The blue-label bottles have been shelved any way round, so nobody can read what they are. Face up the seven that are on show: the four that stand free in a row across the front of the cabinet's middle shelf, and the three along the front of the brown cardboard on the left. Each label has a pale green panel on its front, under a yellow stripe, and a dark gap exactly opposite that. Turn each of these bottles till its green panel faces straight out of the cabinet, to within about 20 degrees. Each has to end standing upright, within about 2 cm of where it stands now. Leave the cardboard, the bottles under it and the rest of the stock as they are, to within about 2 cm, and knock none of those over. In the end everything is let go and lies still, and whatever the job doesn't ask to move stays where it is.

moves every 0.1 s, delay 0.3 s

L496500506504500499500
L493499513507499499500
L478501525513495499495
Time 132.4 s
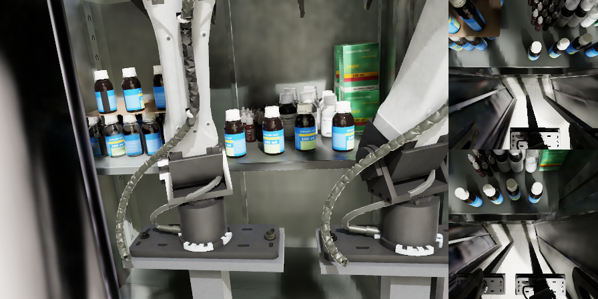C517 R543495397509589545599498485093 L485494406507587549598501482093

L468500535519492499495
L452503543523488500491
L445502550526486501494
L440502554527485502491
L437502557527485503494
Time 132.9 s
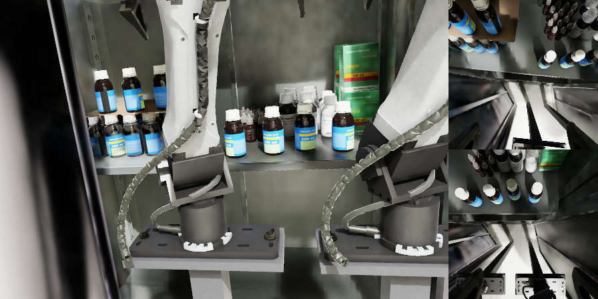C517 R543495397509589545599498485093 L476498412502583556600501494088

L435499557527484505491
L433496556528482506494
L434490556528483508491
L434486555528484509494
L437486556526488509490
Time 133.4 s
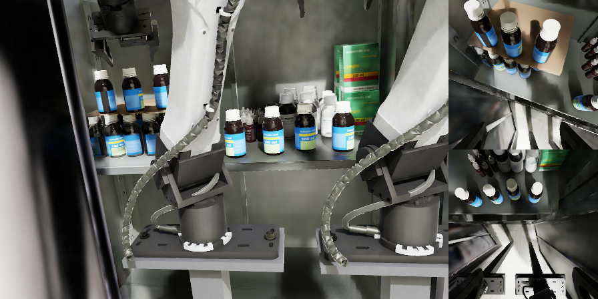C517 R543495397509589545599498485093 L452508429486568572598501518074

L441488555525492509492
L456486553522500508491
L470483551520507507495
L484482548517512506495
L490480548515515505500
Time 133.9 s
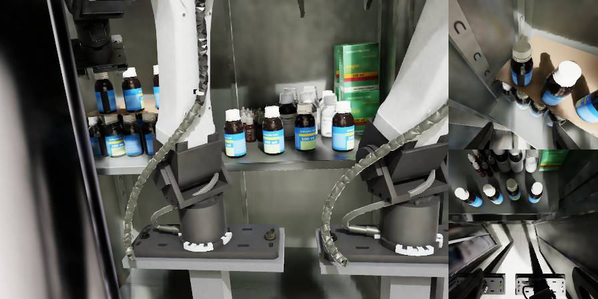C517 R543495397509589545599498485093 L430514449470549582594500534059

L493480537511511505500
L495484526508508504500
L498484515506505504500
L499484510505504504500
L499485508504503504500
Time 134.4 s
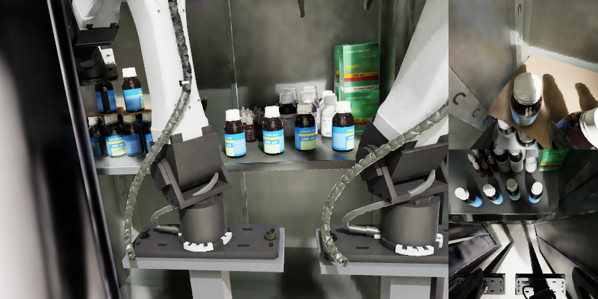C517 R543495397509589545599498485093 L422517464478539589597498525053

L499486507504503503500
L499487507504502503500
L499487507504502503500
L499489506503502503500
L499493503
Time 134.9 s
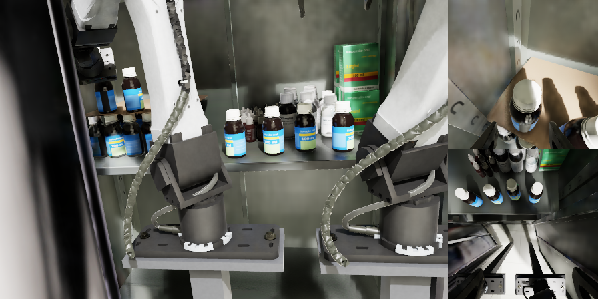C517 R543495397509589545599498485093 L422516465479538590597498524053

L500498501
hold
hold
hold
hold
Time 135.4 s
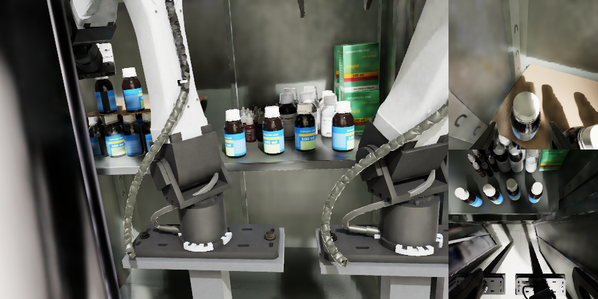C517 R543495397509589545599498485093 L422513467480534592598500522053

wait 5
L500502504
L499503509499498500500
L497504519
L496503528
L496501529
L495500526
L495498518
L495495513
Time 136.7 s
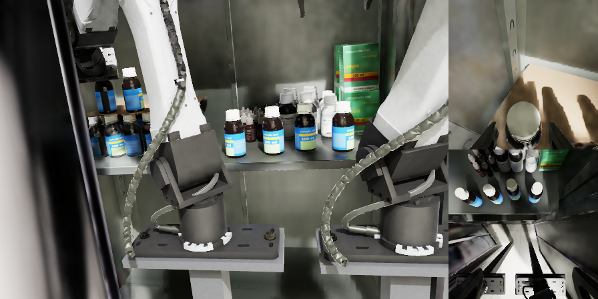C517 R543495397509589545599498485093 L422516473480536591598501521053

L497494507502498500463
L498494505502498500463
L499494503502499500478
L499494503502499500479
L499494503501499500479
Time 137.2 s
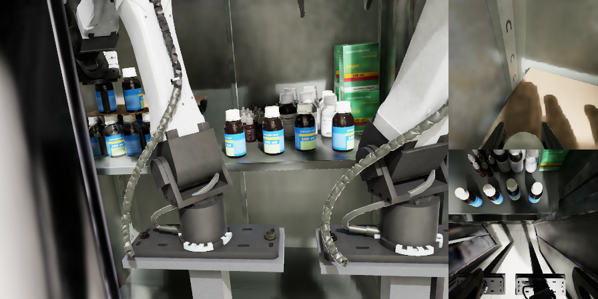C517 R543495397509589545599498485093 L420517479480536591598501521038

L499485503
L500477502502500499490
L500478501
L501483500
L502489498
L502490498
L502489499
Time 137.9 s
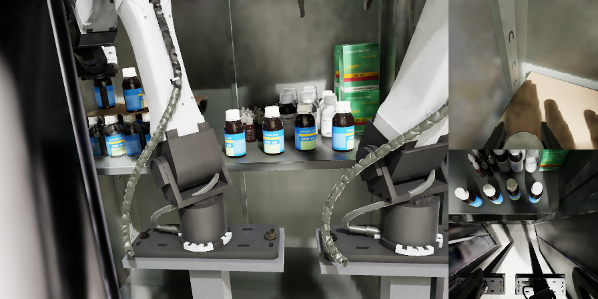C517 R543495397509589545599498485093 L420514480479536591598501522037

L501488499
L501488499
L501488499
L501490499
L501491499
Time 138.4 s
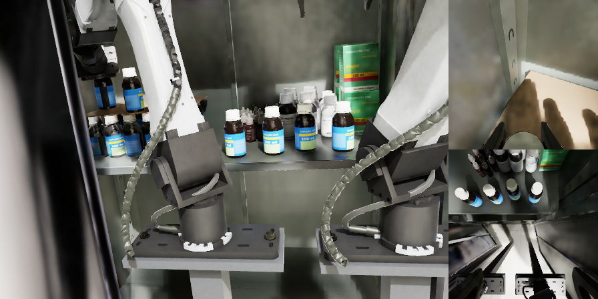C517 R543495397509589545599498485093 L420514480480537591598499522037

L500492499
L500494499
L500497500
hold
hold
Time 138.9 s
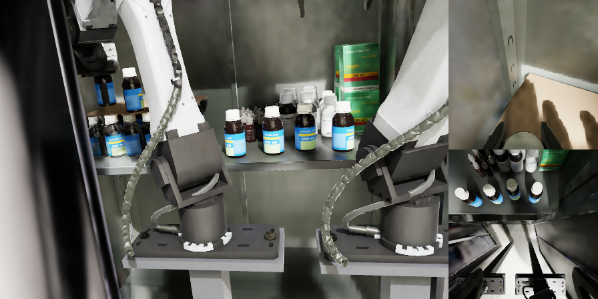C517 R543495397509589545599498485093 L420512480480535591598499522037

hold
L499500499
L499499499
L497499488499496500490
L496499478499493500490
L498498459499489500490
L498501444498485499490
L505504444498486499490
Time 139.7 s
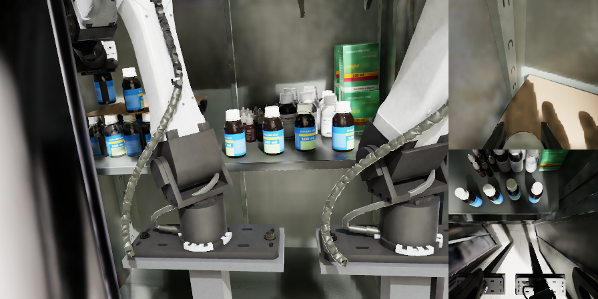C517 R543495397509589545599498485093 L421510479480534592598500522037

L513505452498488499490
L527513461498492499490
L536523465497494499490
L548534469497496498490
L553538472498497499490
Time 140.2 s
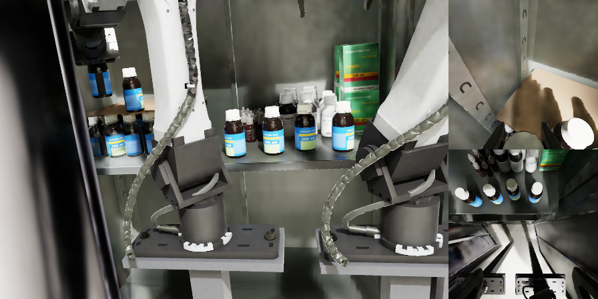C517 R543495397509589545599498485093 L425504460468532589594500534037

L554539475499497500490
L552539477500496500490
L550539482501496501490
L549540485501496501490
L545543494501497500490
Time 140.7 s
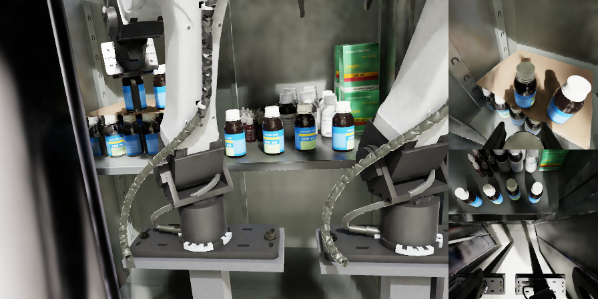C517 R543495397509589545599498485093 L449514447469534589595500532037

L541544502500497500490
L532543509500497500490
L526542512499497501490
L512533508500496501490
L504523505500496501490
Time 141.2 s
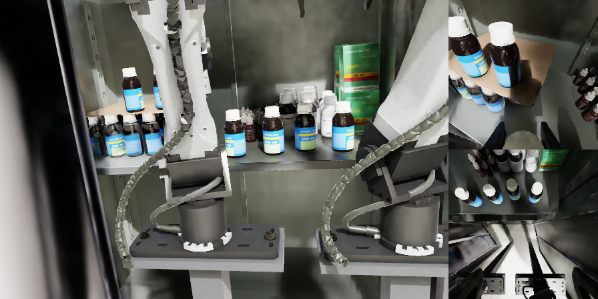C517 R543495397509589545599498485093 L475528445477534591597500524037

L497513501501496501490
L496510500501496501490
L496512498499497502490
L497515496497497502490
L496517495496497502490
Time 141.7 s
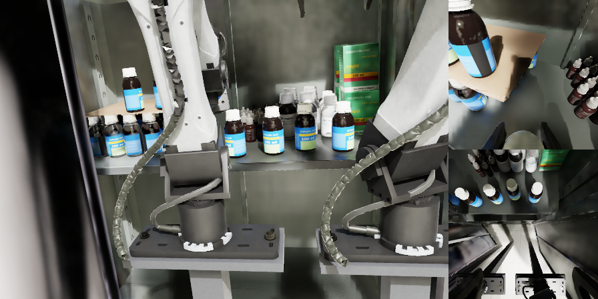C517 R543495397509589545599498485093 L482536449478533592597500523037

L497518495496498502490
L497516495496498501490
L498510496497499501490
L499503499
hold
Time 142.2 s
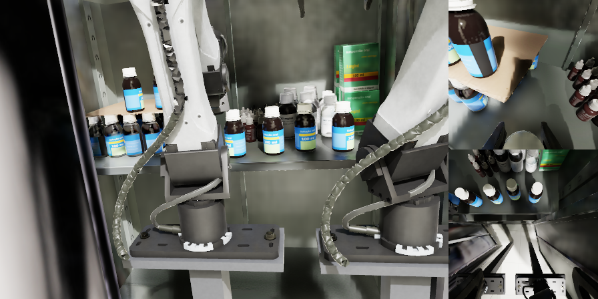C517 R543495397509589545599498485093 L481538448476533591597501525037

hold
hold
L500504501501500500490
L500507501502500500490
L500512500501500500490
L500511499500500500490
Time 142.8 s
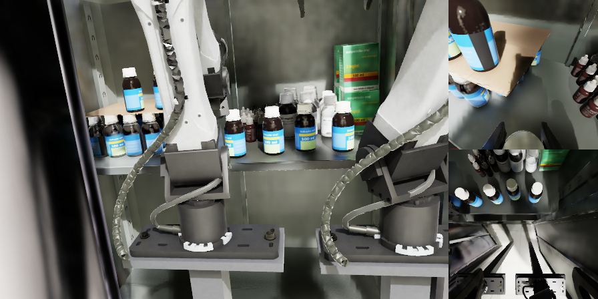C517 R543495397509589545599498485093 L481539448475534591597501526037

L500504501501500500516
L500499502502500500516
L501497502502500500513
hold
L500505498
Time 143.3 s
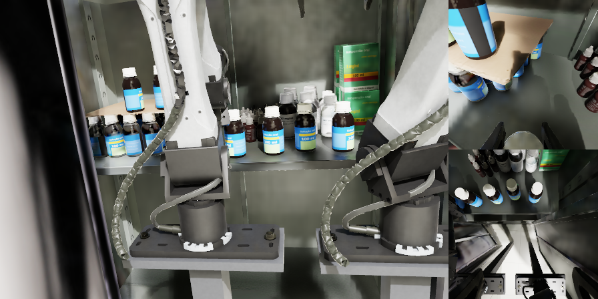C517 R543495397509589545599498485093 L481544448475535590597502526045

L500507498497500500500
L500505492495500500500
L500503486494500500500
L507498476494503500500
L513493468495506500500
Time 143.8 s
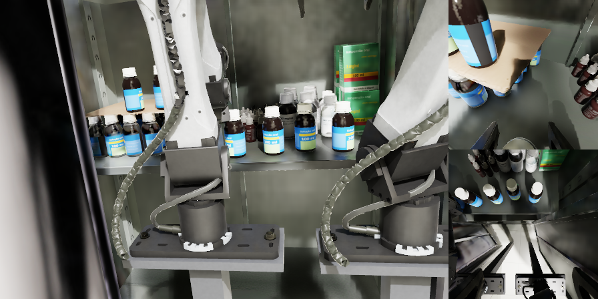C517 R543495397509589545599498485093 L481542448475532591597501526052

L519495464496518500500
L521499463497528500500
L517504470498535501500
L515505477499539502500
L515506485499543503500
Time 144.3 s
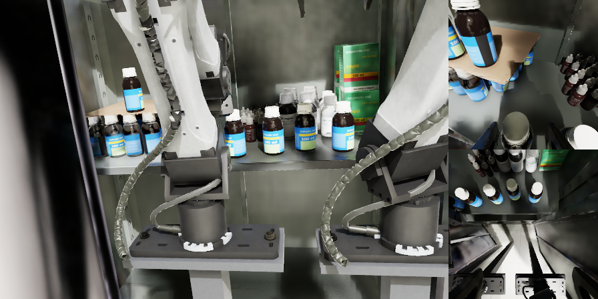C517 R543495397509589545599498485093 L484535440483530594598500518052

L516505488499547504500
L514504490500550502500
L510496492503552500500
L507489494505549499500
L506488492506545498500
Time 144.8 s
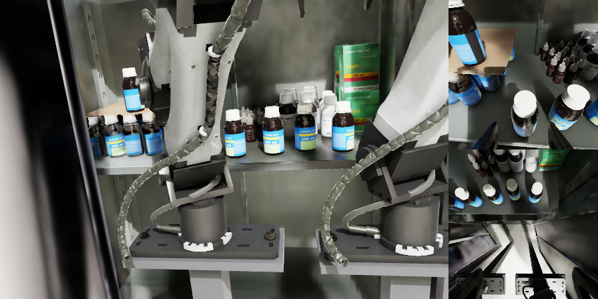C517 R543495397509589545599498485093 L480538433515532593599501483052

L509488492505539497500
L511491490503534496500
L517493492502532494500
L519492495501531493500
L520494497500528493500
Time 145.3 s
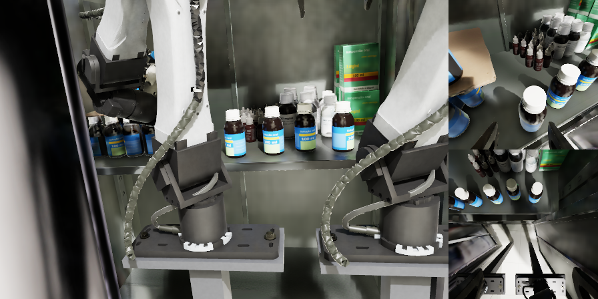C517 R543495397509589545599498485093 L474538436556536575579503439052

L522494497498525493500
L521493495498518492500
L516493496497512492500
L511493493496506493500
L508491493496503493500
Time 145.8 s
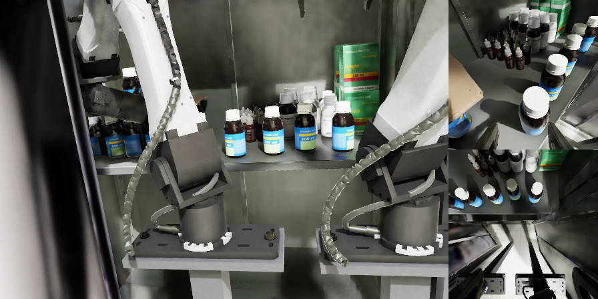C517 R543495397509589545599498485093 L475541441578537551553506415052

L507491493495501493500
L506491494495501493500
L506492495495500493500
L505492496495500493500
L505493496495500494500
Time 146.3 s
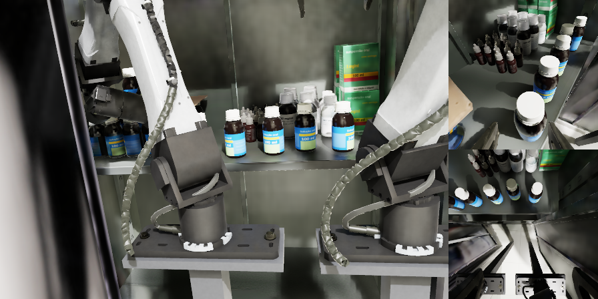C517 R543495397509589545599498485093 L477541441582536545546506411052

L505493497496499494500
L504494497497499495500
L503495498499499496500
L502497499
hold
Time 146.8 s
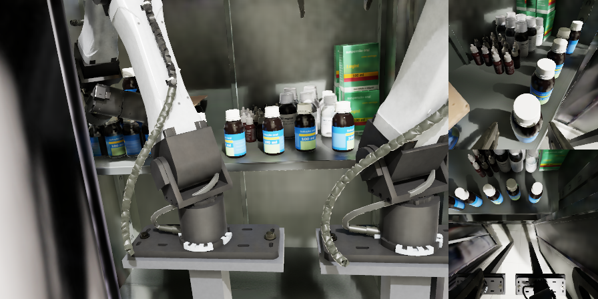C517 R543495397509589545599498485093 L477540440583535543545502411052

hold
hold
hold
hold
L503502501
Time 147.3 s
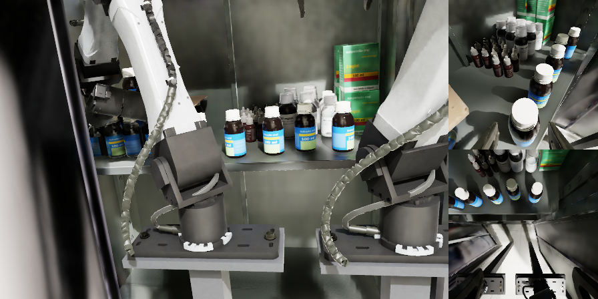C517 R543495397509589545599498485093 L478539440584533543546499411052

L506504503500498500500
L513503508501498500500
L519501513503498500500
L519495515505499502500
L516494515505499502500
L509494512504498502500
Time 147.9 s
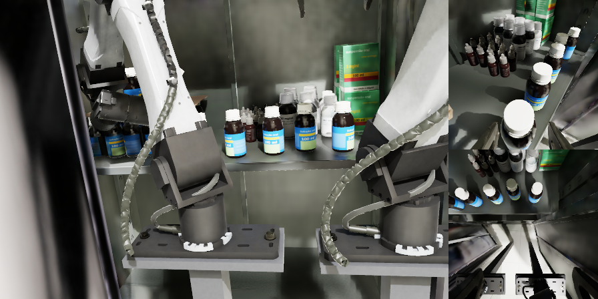C517 R543495397509589545599498485093 L482542439585532543546496411052

L505495508503499501500
L501494506503499502464
L499493505503499502464
L499494504502499502481
L499496503502499502488
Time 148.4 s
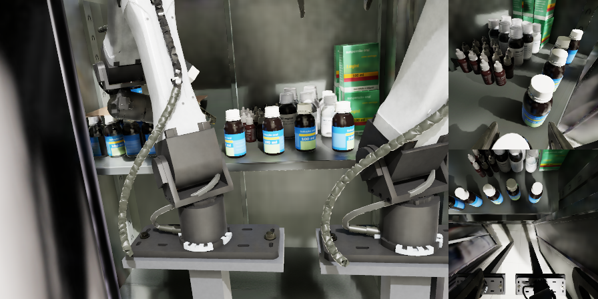C517 R543495397509589545599498485093 L488542442585531542545497411043

L499496503502499503489
L499495503503499503489
L498487504503499503490
L496480506503499502490
L496480506501497502490
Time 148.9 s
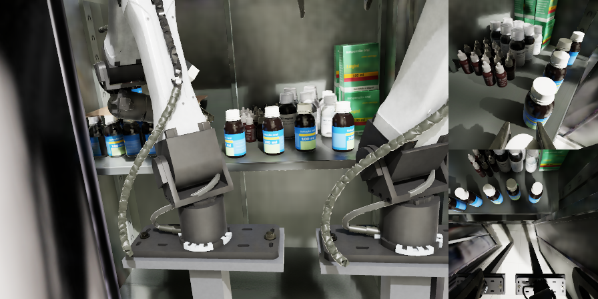C517 R543495397509589545599498485093 L488542443585531543546497411028

L495482508500495501490
L494487509500490501490
L492493512501485502490
L490497513501480502490
L487496518502475503490
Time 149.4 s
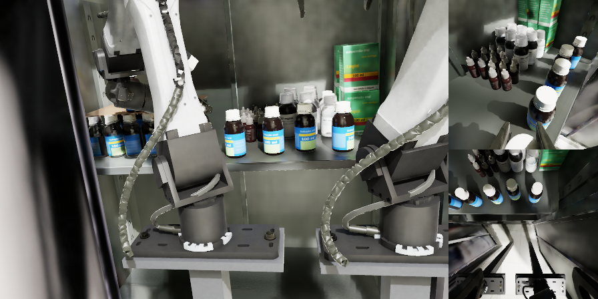C517 R543495397509589545599498485093 L488536444583531547549499413028

L482493521503469503490
L479489524504464502490
L473487524505454502490
L469485524507446501490
L466485520507442502490
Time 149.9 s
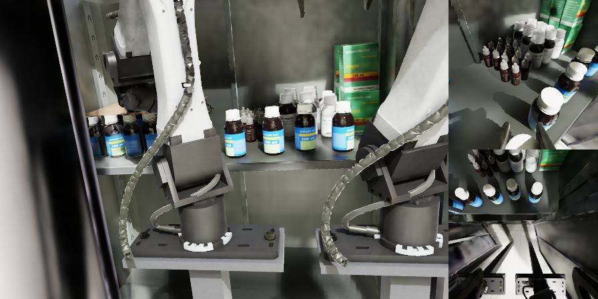C517 R543495397509589545599498485093 L488538443568535564570495429028

L462483518508440503490
L461480515509442503490
L461480511510444504490
L465479510510450503490
L470477510510456503490
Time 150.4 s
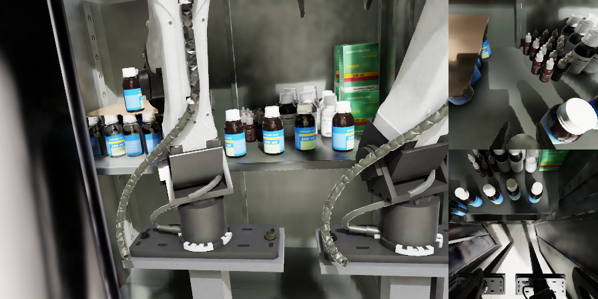C517 R543495397509589545599498485093 L486542444524542588597496475028

L475481510510466503490
L481485511510475502490
L484487511509483502490
L487489510508489502490
L489489508506492502490
